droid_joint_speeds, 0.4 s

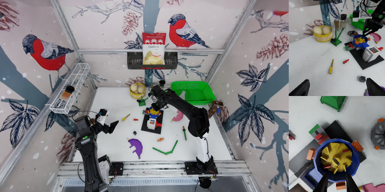R joints 35 123 113 -64 0 -2, 400 -31 124, 23 16 -96, 60 -80 1, 30. L joints 27 43 39 -35 55 35, 250 277 228, 76 -53 -38, -57 -82 0, 88. Camera -127 74 901, 65 -1 -76, -1 -100 1

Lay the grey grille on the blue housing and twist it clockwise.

[-0.13, -0.06, 0.05, -0.05, 0.09, 0.23, 0.67, 0.00, 0.00, 0.00, 0.00, 0.00, 0.00, 0.05]
